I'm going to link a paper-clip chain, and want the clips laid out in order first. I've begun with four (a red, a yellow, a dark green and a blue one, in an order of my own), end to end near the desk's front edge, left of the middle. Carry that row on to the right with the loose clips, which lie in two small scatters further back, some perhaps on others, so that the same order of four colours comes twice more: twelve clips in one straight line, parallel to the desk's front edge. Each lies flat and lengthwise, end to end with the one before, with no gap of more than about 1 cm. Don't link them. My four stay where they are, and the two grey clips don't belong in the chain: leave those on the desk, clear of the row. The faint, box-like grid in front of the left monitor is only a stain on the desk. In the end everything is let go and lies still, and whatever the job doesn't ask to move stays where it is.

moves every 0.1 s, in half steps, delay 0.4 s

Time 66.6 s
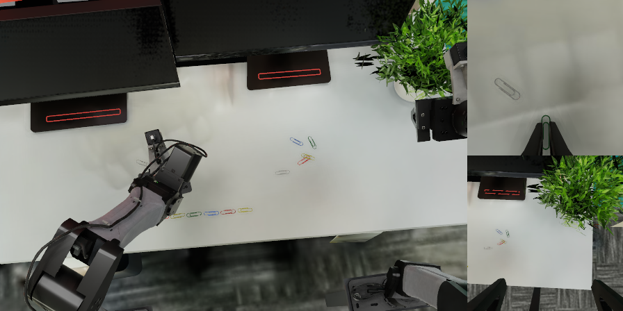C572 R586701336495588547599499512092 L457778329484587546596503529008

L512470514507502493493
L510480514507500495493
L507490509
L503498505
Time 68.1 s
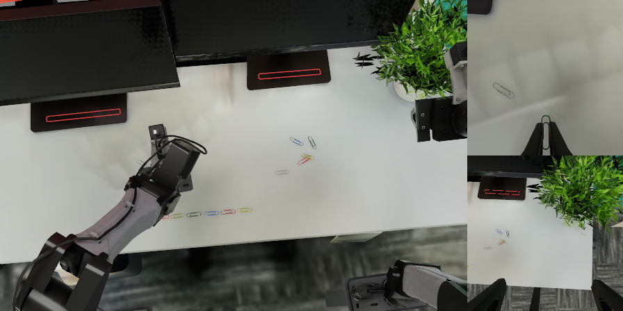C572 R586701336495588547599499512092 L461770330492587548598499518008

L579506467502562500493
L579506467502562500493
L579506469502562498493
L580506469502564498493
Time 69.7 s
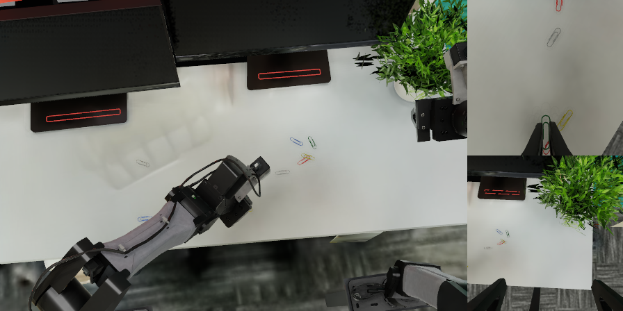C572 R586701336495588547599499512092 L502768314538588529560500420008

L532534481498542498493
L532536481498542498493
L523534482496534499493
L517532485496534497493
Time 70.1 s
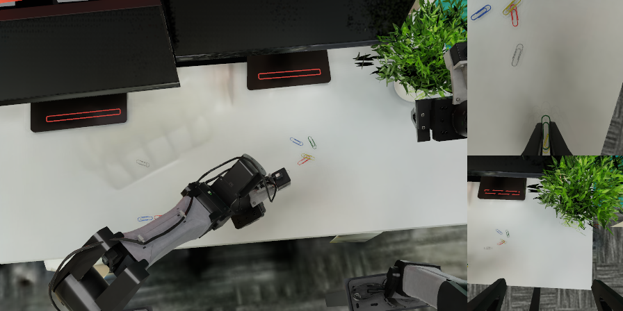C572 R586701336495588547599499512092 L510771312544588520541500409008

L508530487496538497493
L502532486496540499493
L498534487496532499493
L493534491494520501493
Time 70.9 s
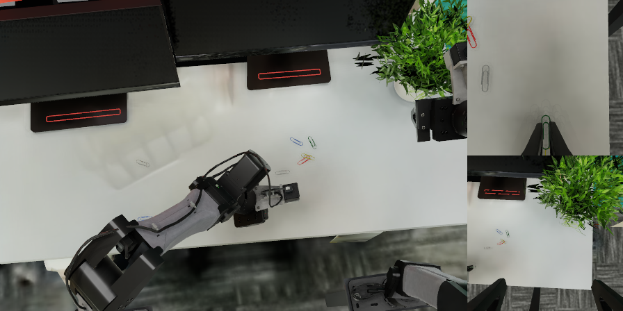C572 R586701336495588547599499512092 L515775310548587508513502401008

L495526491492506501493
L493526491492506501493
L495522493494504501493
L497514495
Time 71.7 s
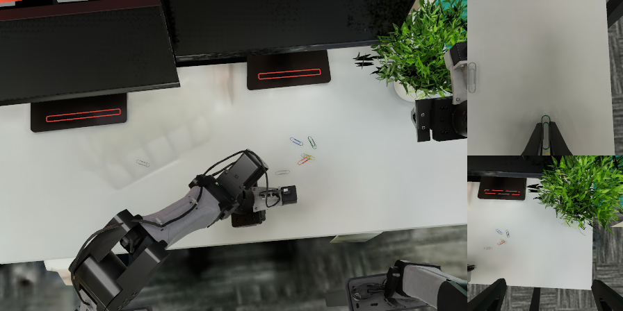C572 R586701336495588547599499512092 L514778309548588503508499400008

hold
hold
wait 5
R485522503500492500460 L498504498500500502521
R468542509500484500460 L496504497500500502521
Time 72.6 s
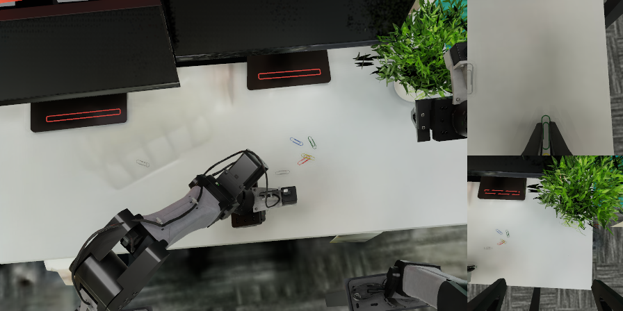C572 R586701336495588547599499512092 L514778308549587503508499400008

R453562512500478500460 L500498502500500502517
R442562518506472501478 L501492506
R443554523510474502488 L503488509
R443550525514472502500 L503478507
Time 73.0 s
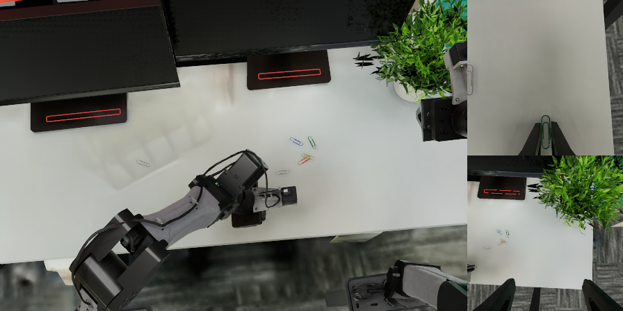C572 R585703336495589546599499513063 L514778308549587502507499400019

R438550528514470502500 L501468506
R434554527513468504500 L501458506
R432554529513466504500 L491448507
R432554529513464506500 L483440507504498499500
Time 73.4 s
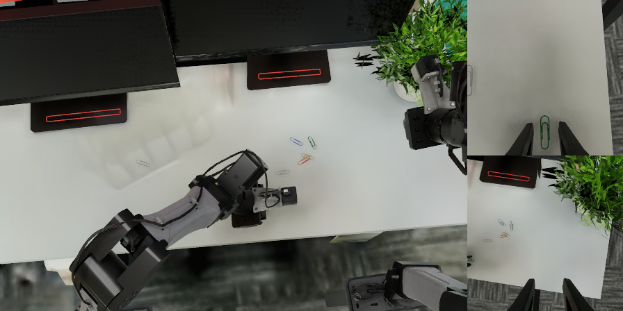C572 R578716337490591541597500524032 L514778308549587502507498400028

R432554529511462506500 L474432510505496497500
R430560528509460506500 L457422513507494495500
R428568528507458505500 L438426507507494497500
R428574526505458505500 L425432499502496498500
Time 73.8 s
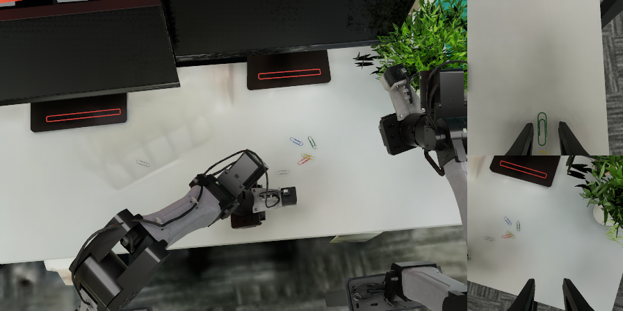C572 R570727339484590540593500537032 L513778307547588500507496400028

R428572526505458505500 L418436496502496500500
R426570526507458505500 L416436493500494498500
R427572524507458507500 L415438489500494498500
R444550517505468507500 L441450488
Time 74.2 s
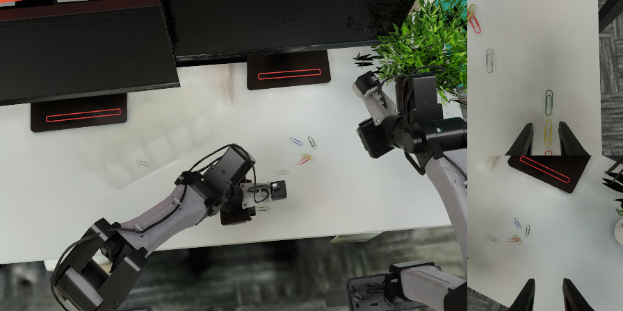C572 R561737341477590538585500553032 L506770309548588504512498401028

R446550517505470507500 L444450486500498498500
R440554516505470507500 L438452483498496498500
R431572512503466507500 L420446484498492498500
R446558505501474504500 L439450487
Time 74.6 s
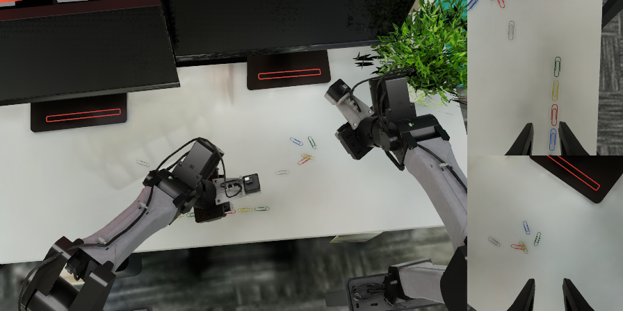C572 R553748344470589533574500567032 L493764310547588508518499402028

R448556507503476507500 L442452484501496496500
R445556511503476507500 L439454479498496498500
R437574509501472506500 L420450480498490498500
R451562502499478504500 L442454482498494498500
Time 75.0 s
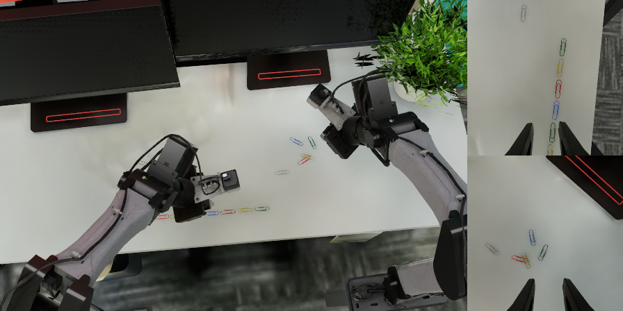C572 R546757346466589530566500575032 L483759311546588511523499403028

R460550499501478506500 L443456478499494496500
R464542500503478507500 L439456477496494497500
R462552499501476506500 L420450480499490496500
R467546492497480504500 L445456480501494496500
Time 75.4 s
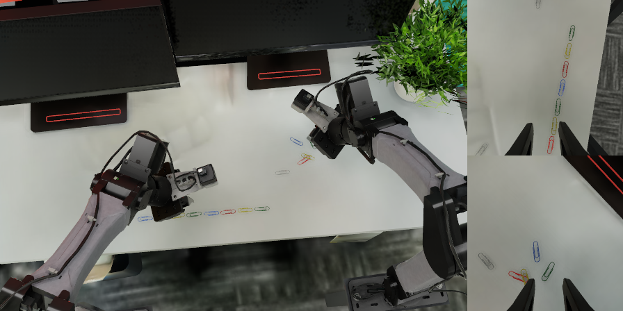C572 R540766349463589527558500581032 L472755311546588514530500405028

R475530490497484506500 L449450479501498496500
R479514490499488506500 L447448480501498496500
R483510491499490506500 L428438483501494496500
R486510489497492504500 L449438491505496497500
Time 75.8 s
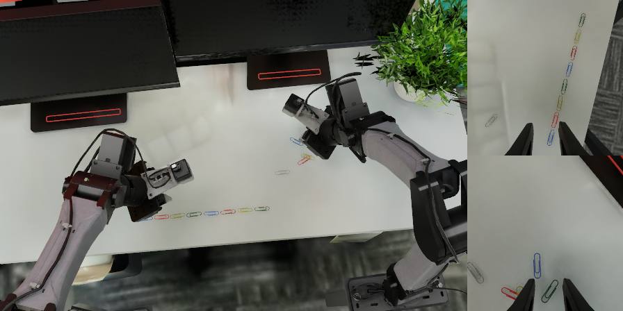C572 R537772350461588525552499585032 L461751311544588517537500407028

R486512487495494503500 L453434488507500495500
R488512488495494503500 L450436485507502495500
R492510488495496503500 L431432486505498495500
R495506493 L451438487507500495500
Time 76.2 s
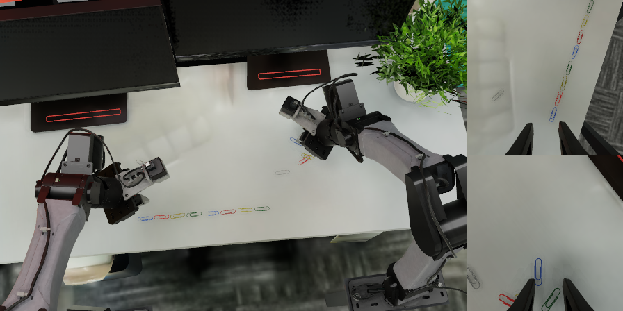C572 R536773351459588525550499587032 L450749310543589518543497410028

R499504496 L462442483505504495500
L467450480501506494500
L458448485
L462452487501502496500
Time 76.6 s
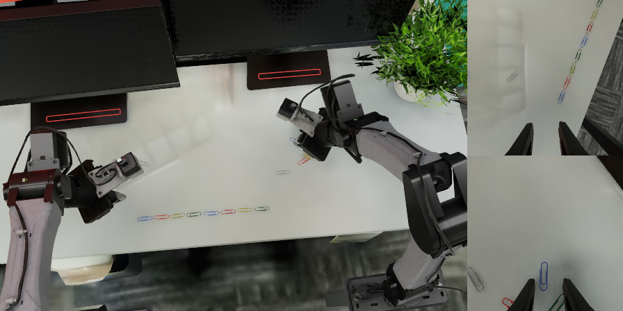C572 R534774349457588522547501588032 L439744311542588522548499412028

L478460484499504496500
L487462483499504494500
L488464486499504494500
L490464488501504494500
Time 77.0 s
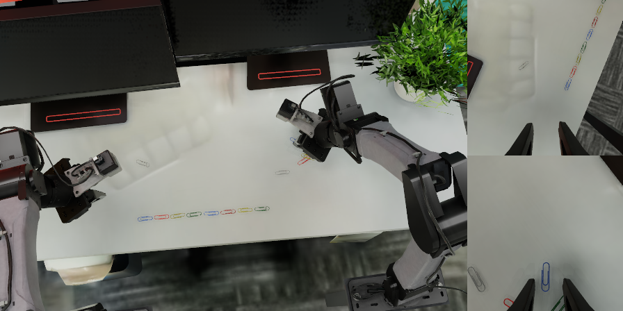C572 R534775349457587522547501588032 L430739310541588524549501413028

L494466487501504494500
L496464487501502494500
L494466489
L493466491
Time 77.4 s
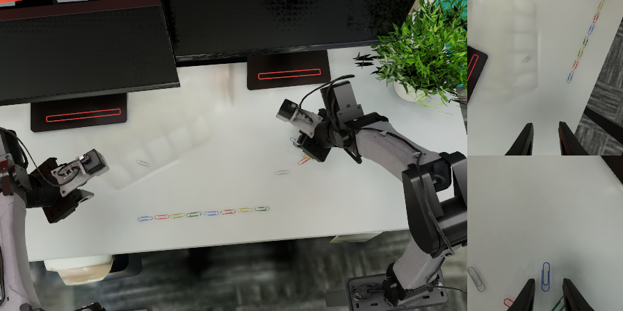C572 R534775349457588522547501588032 L426737310541588524549500413028

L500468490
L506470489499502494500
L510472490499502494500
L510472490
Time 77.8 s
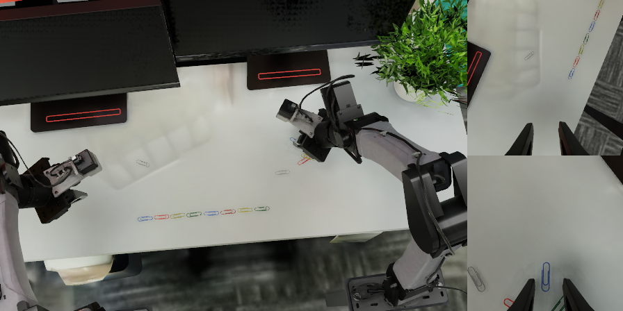C572 R534775349457588522547501588032 L423736309541588524549501413028

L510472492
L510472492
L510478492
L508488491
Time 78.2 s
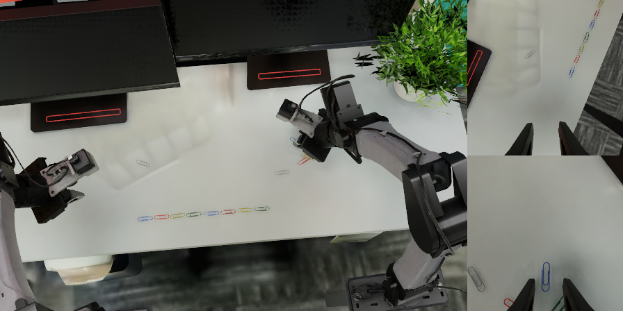C572 R534775349457588522547501588032 L422736309541588523549500413028

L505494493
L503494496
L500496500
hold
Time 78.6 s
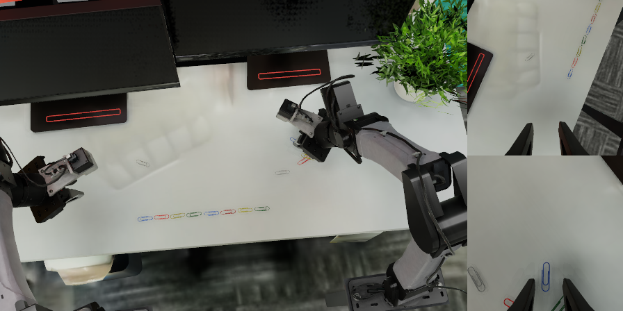C572 R534775349457588522547501588032 L423733309543587523548500413028

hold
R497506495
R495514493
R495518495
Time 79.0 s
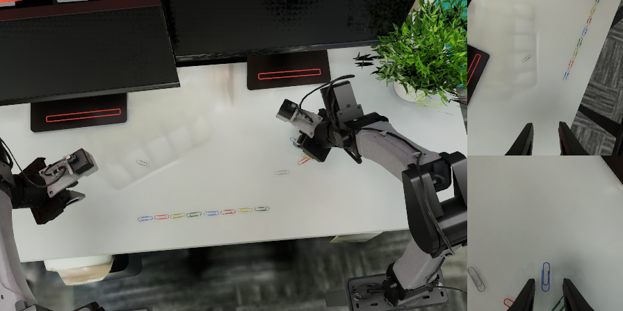C572 R534775349457588522547501588032 L424733308544587522548498413028

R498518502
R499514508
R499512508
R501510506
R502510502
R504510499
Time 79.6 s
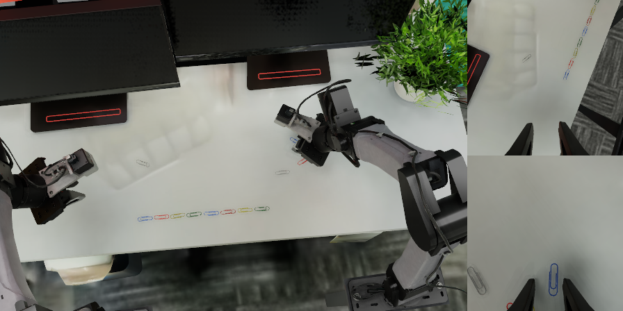C572 R533778347457588520546502589032 L424733308544587522548498413028

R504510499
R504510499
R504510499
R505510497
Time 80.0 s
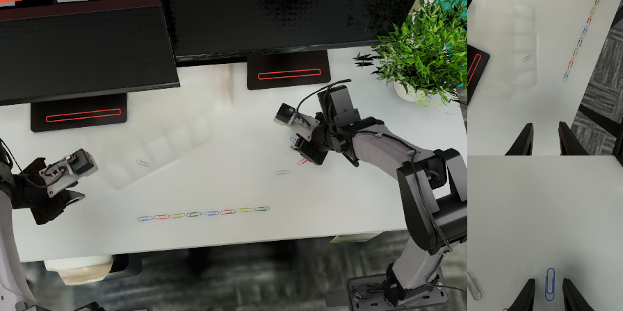C572 R533778348456587522546501589031 L424732308544587523548498412028

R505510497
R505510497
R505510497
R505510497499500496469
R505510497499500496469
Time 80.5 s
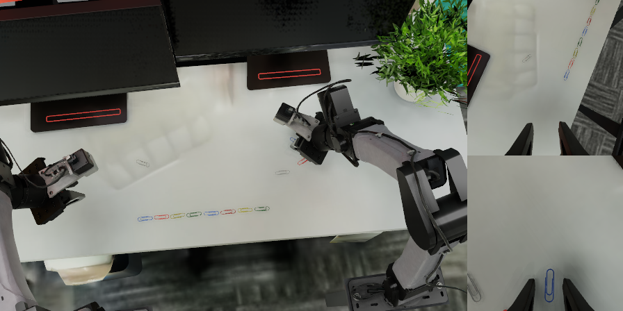C572 R532778349456587522547501589031 L424732308544587523548498412028

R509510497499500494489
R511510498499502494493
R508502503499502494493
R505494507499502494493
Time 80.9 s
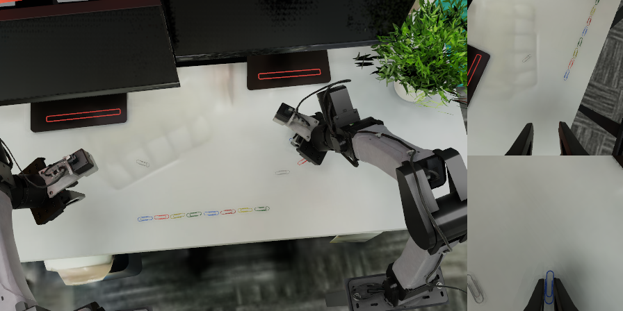C572 R532778348454586522546502589010 L424732308544587523548498412028

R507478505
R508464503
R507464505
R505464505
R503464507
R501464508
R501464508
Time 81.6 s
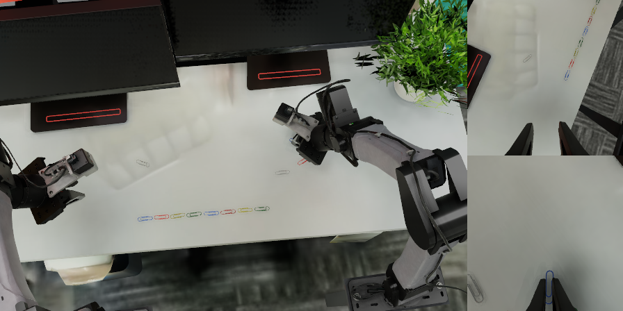C572 R532778348456587521546502589009 L423732308544587523548499412028

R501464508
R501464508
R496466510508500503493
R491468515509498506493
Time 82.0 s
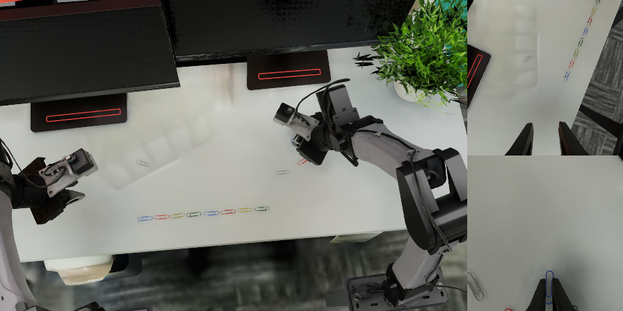C572 R533778348457588521547502588009 L423732308544587523548499412028

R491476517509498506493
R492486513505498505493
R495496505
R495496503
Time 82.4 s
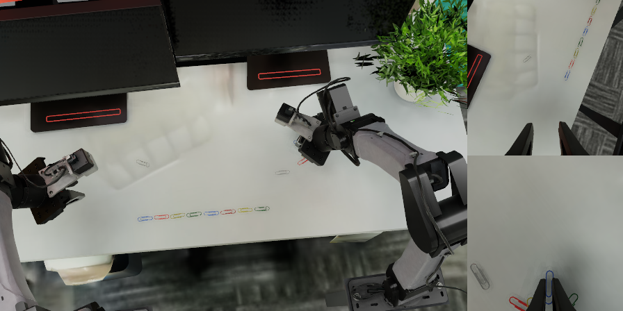C572 R534776347460589519547503588009 L423732308544587523548499412028

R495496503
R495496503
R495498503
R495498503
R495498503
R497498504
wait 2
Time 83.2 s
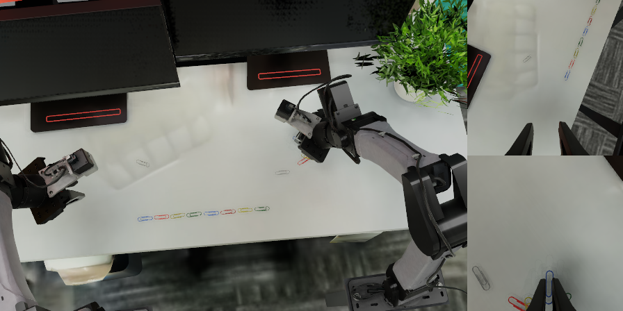C572 R533774348459589521547501588009 L423732308544587523548499412028

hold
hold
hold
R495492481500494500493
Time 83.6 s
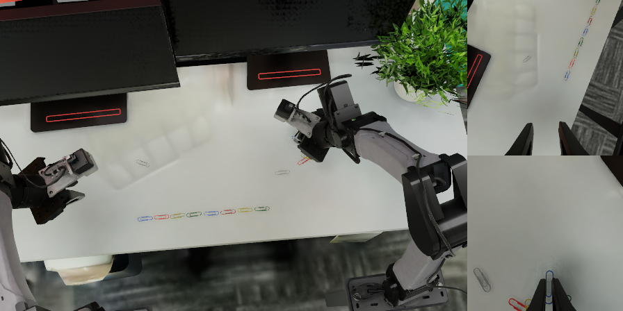C572 R533774348457588521547501588009 L423732308544587523548499412028

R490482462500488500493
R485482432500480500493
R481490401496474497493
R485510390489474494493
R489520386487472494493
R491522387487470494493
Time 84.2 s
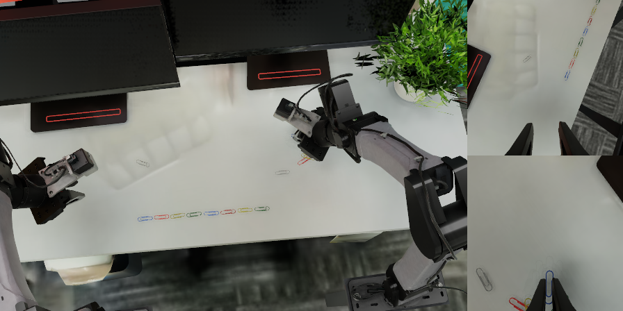C572 R532770349456586524545499589009 L423732308544587523548499412028

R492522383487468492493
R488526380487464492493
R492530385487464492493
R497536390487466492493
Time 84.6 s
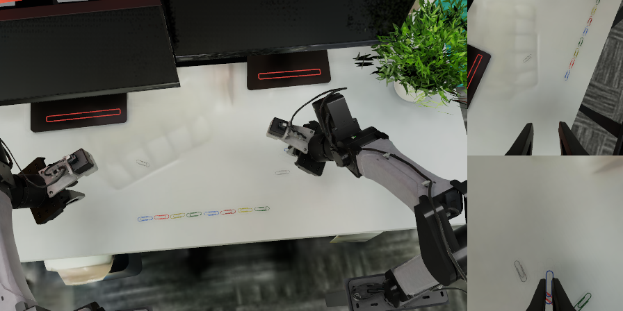C572 R527767337452585520532496595009 L423732308544587523548499412028

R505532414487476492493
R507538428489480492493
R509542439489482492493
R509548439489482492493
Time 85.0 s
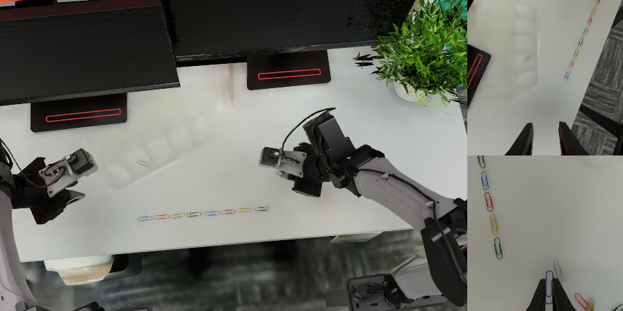C572 R523767324450586511515496599009 L423732308544587523548499412028

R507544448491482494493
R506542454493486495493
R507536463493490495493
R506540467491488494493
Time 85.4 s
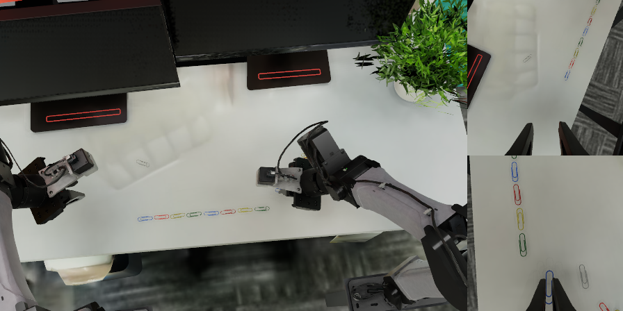C572 R522769316450587505505498600009 L423732308544587523548499412028

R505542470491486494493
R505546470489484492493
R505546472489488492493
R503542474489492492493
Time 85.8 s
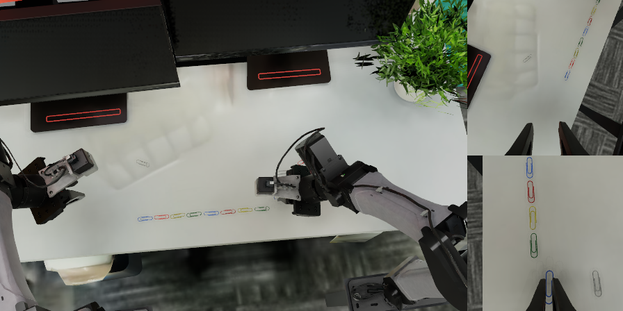C572 R522771313449586502499497600009 L423732308544587523548499412028

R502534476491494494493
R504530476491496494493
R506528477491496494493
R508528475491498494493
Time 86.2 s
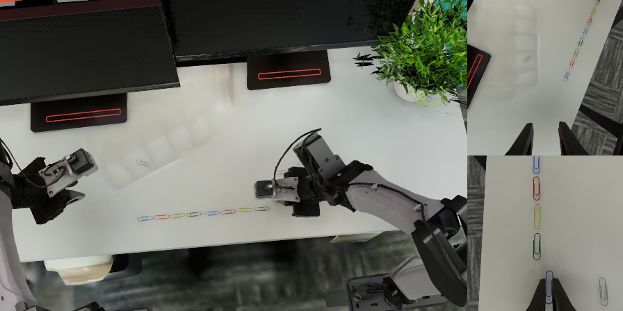C572 R521774312450587499494497600009 L423732308544587523548499412028

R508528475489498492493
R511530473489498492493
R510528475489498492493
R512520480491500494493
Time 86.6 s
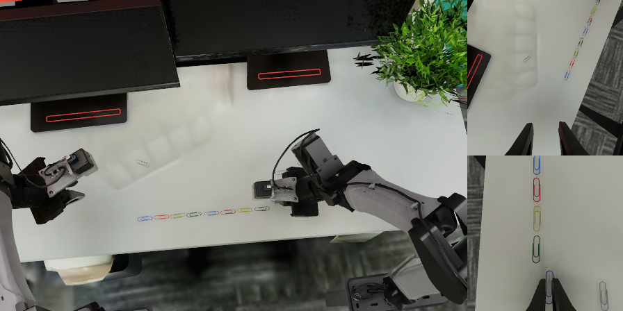C572 R521774312449586500493496600009 L423732308544587523548499412028

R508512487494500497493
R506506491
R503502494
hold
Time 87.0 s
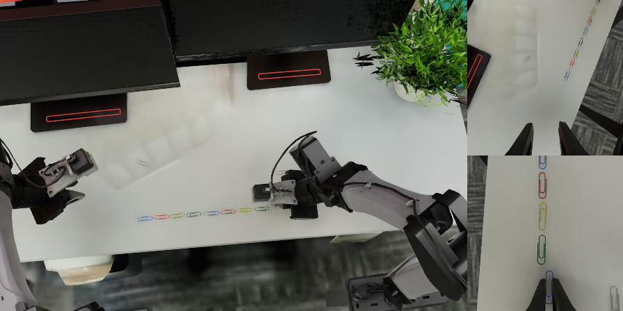C572 R521777311451587497492499600009 L423732308544587523548499412028

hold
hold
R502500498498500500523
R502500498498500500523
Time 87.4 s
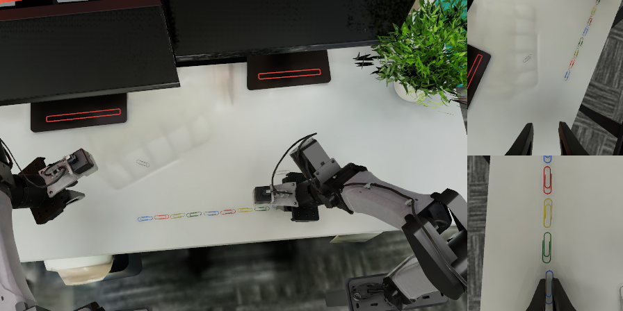C572 R521778310452587496491500600009 L423732308544587523548499412028

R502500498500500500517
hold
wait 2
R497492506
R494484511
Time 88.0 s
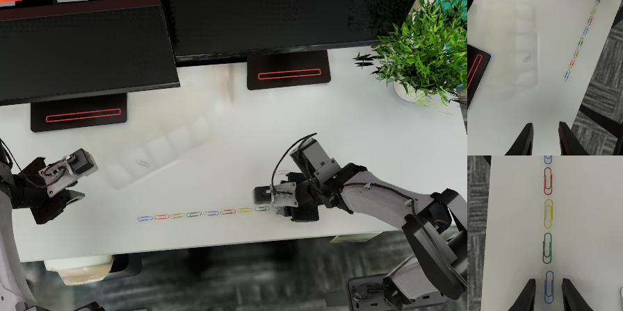C572 R521778309451587495491501600030 L423732308544587523548499412028

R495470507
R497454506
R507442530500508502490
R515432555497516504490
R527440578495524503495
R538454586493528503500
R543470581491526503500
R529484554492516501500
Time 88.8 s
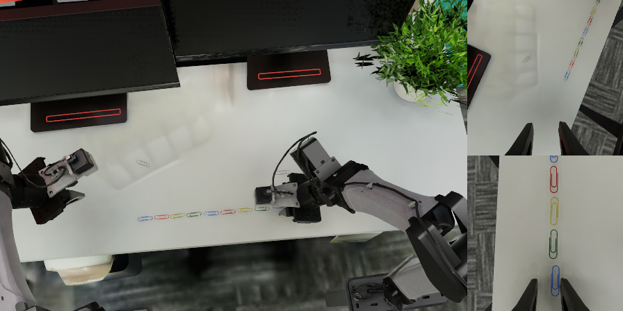C572 R523775309453588492493505600023 L423732308544587523548499412028

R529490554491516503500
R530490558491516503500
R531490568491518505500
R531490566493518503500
